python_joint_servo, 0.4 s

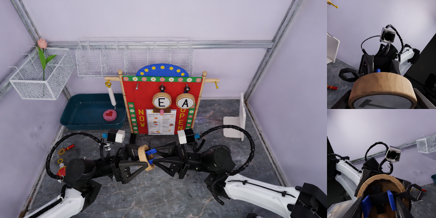R joints 44 77 32 66 -43 33, 188 24 325, 4 96 27, 95 5 -31, 40. L joints -25 64 21 68 57 -55, 188 58 314, 9 -97 23, -84 6 54, 78. Camera -57 18 817, 66 -4 -75, -3 -100 2
right.servo_j([0.763, 1.348, 0.563, 1.150, -0.753, 0.578])
right.gripper.move(0.040)
left.servo_j([-0.442, 1.113, 0.371, 1.179, 0.996, -0.964])
left.gripper.move(0.078)

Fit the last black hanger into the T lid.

right.servo_j([0.756, 1.381, 0.548, 1.247, -0.743, 0.612])
right.gripper.move(0.025)
left.servo_j([-0.451, 1.099, 0.369, 1.165, 0.987, -0.954])
left.gripper.move(0.064)
